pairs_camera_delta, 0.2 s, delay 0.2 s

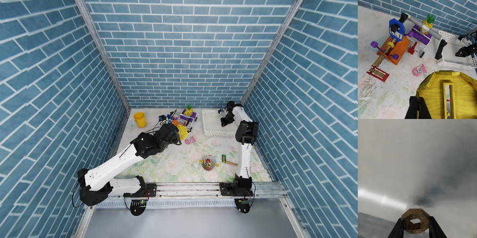R 409 54 1049, -4 57 82, 92 -30 25, 33. L -37 83 660, 25 -16 95, 93 -22 -28, 4. Camera 864, 1 -65 -76

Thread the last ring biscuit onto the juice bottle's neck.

R: position x=-45 y=-31 z=-91 rotation rx=-1.0 ry=+1.5 rz=+3.1 grip=-10 | L: position x=+0 y=+0 z=+0 grip=-4
